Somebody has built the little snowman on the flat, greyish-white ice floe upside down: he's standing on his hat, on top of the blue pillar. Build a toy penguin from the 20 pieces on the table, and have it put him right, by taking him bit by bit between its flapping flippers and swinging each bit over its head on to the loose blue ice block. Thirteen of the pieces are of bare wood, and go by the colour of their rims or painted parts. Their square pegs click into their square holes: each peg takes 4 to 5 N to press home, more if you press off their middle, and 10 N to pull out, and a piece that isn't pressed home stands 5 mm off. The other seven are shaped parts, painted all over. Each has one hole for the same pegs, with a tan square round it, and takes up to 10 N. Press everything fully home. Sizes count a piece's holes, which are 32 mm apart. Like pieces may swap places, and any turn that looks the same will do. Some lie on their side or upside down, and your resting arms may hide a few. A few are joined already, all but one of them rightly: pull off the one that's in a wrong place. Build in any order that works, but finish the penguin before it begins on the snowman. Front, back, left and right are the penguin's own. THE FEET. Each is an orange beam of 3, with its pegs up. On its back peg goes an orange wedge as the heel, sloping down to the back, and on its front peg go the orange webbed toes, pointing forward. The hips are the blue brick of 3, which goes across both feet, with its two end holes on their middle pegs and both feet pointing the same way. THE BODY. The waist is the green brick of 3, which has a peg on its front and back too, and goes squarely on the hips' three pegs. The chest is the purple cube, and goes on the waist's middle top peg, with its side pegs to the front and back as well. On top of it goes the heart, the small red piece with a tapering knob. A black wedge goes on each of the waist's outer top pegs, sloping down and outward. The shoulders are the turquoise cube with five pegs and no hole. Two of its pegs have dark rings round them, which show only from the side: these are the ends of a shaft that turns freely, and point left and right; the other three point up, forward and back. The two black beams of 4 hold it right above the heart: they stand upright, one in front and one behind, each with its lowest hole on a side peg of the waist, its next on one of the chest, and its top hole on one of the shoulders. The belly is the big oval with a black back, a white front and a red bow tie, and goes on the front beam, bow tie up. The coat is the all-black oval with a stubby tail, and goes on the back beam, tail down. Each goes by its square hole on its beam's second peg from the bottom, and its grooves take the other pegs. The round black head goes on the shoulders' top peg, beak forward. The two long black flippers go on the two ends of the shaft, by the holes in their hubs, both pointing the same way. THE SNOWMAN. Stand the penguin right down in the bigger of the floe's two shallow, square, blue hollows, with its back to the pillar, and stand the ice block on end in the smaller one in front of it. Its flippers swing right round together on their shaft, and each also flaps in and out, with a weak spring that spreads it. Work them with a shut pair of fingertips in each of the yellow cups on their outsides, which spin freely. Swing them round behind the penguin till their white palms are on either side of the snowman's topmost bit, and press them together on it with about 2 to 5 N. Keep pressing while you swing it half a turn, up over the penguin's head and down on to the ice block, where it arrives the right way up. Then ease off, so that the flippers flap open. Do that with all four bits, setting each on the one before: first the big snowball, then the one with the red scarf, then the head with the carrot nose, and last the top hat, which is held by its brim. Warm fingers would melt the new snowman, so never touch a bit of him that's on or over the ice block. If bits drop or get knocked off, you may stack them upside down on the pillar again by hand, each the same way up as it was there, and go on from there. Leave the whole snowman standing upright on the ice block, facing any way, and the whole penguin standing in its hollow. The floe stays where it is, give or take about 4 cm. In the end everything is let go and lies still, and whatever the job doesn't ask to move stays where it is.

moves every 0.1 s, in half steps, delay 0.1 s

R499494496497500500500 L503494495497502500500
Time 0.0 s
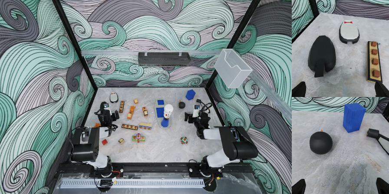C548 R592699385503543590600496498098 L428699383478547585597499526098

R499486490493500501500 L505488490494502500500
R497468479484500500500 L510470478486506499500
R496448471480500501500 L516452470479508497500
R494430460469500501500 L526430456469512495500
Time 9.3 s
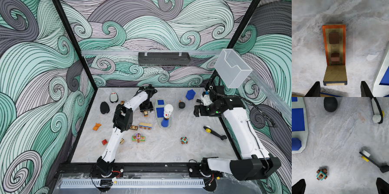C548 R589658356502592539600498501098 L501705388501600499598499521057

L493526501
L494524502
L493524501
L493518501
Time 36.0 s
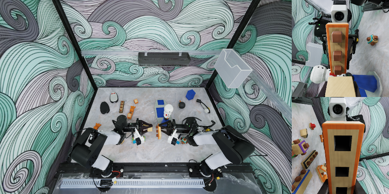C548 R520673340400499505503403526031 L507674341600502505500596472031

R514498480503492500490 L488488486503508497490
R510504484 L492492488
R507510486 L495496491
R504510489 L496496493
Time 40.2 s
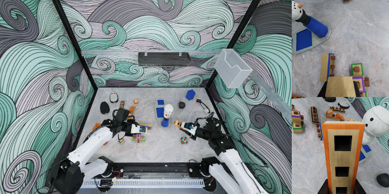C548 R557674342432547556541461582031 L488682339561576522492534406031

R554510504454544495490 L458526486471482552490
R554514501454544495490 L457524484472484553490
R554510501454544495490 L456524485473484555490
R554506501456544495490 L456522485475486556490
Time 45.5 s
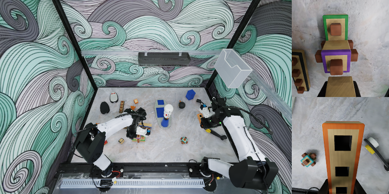C548 R595676345497597524598499518031 L475699336490600498496498400031

L510510505
L510506505
L508506503
L508506503
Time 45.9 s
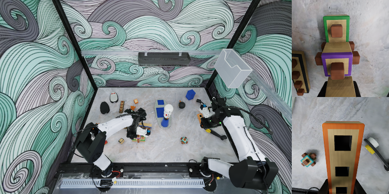C548 R595676345497597524598499518031 L475700336491600499496498400031

L507506502
L507506502
L507506502
L508504503
L508504503
L507504502
L504504502
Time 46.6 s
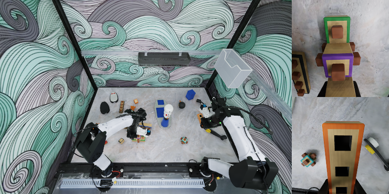C548 R595676345497597524598499518031 L475700336491600499496499400031

L504504502
L506504500
L506504500
L504502502
L504502502
L504502502
L504502502
L504502502
L504502502
L504502502
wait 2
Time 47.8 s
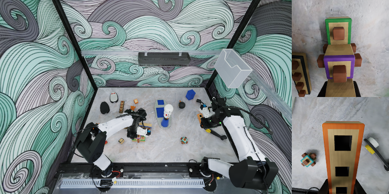C548 R595676345497597524598499518030 L476700336492600500496499400031

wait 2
L503504497
L503506497502498499490
L503508497
L504506499
L506502500
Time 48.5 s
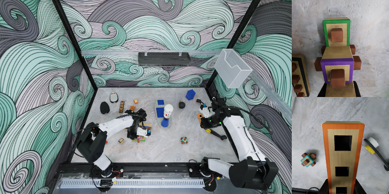C548 R595676345497597524598499518030 L476702336492600500495499400031

L504500502
hold
hold
hold
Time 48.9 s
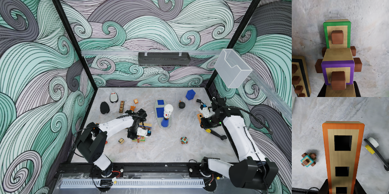C548 R595676345497597524598499518030 L476702336492600500495500400031

L502504499
L503510500500496497490
L501514502
L503514503
L503514503
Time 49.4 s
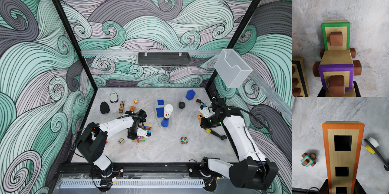C548 R595676345497597524598499518030 L476703336493600500495500400031

L503512503
L503512503
L503512503
L501512502
L500512500
L501512502
L500512500
L500512500
L500512500
L500512500
L501512502
L500512500
L501512502
L500512500
L501510504498496501490
L502506506
L500506506
L497506508
L498506504
L499506498
L502506496
L506506495
L508506501
L511506504
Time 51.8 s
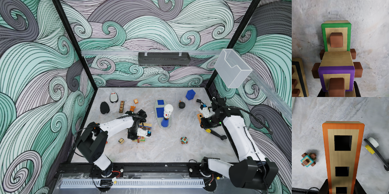C548 R595676345497597524598499518030 L477704336493600500497500400031

L508506509
L505506515
L499506511
L495506510
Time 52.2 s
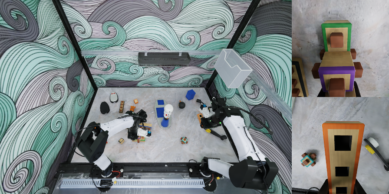C548 R595676345497597524598499518030 L477704336492600499497499400031

L495506504
L495506497
L500506494
L506506492
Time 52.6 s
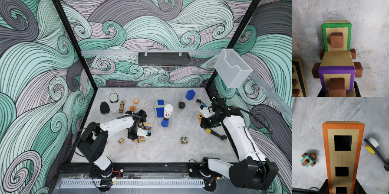C548 R595676345497597524598499518030 L477704336493600499497499400031

L509506498
L511506504
L512506505
L508508503
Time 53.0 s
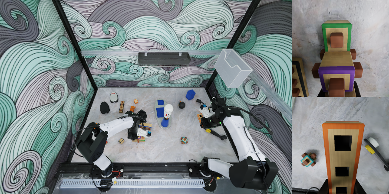C548 R595676345497597524598499518030 L477704336492600500497500400031

L503512503
L500512503
L500512503
L501512502
L502512499
L500512500
L500512500
L500512500
L502512499
L502512499
L500512500
L500512500
L500512500
L502512499
L502512499
L500502500
L500490500
L501480502
L503470503
L503470503
L503474503
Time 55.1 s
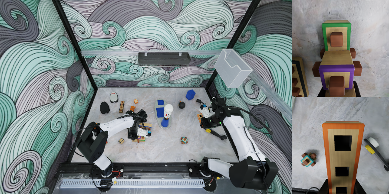C548 R595676345497597524598499518030 L477703336492600499497499400031

L501480502
L501482502
L501482502
L501482504
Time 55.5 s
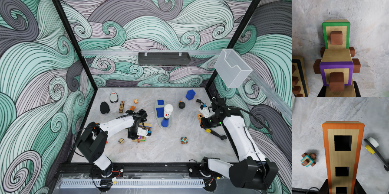C548 R595676345497597524598499518030 L477702336492600499497499400031

L500486503
L500488503
L500488503
L500488503
L500488503
L500488503
L500488503
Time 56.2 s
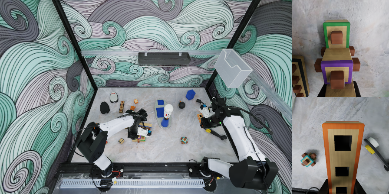C548 R595676345497597524598499518030 L477701336492600499497499400031

L500490503
L498494501
hold
hold
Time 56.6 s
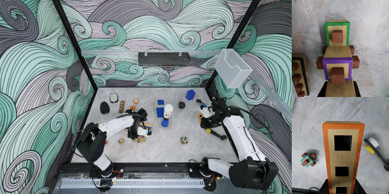C548 R595676345497597524598499518030 L477700336492600499497499400031

L498502504503500500490
L498506507
L498510507
L498514507
L498514507
L497514505
L497514503
L497514503
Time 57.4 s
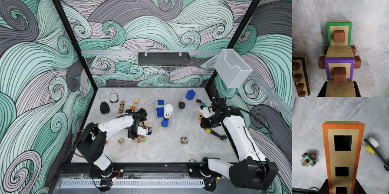C548 R595676345497597524598499518030 L477700336493600500497500400031

L497514503
L497514503
L496514501
L497514503
L497510503
L497508503
L497508503
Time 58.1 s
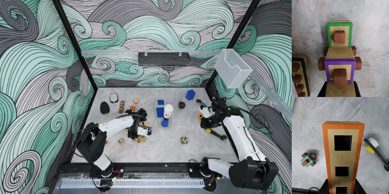C548 R595676345497597524598499518030 L477701336493600500497500400031

L496508501
L497508503
L497508503
L496508501
L496508501
L496508501
L496508501
L496508501
L497508503
L498506501
L498504501
L497504500
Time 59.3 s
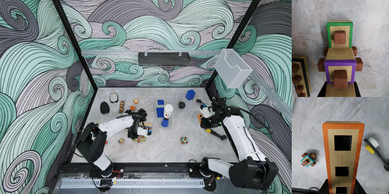C548 R595676345497597524598499518030 L477701336493600501497500400031

L497504500
L497508500500502503490
L498512501
L497518500
L498520501
L500522500
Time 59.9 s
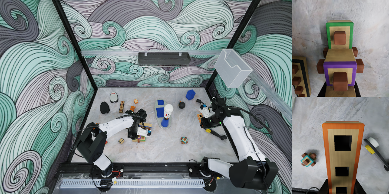C548 R595676345497597524598499518030 L477703336493600501497501400031

L501520502
L500516500
L500512500
L500510500
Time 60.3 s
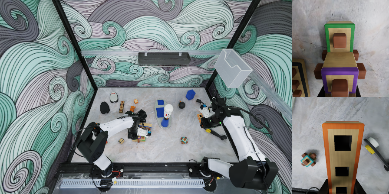C548 R595676345497597524598499518030 L477704337494600501496501400031

L499510498
L499508498
L499508498
L499508498
L499508498
L499508498
L499508498
L499508498
L497508500
L497508500
L499512498
L499516498
L498522494
L494528490494500502490
L491526487493500504490
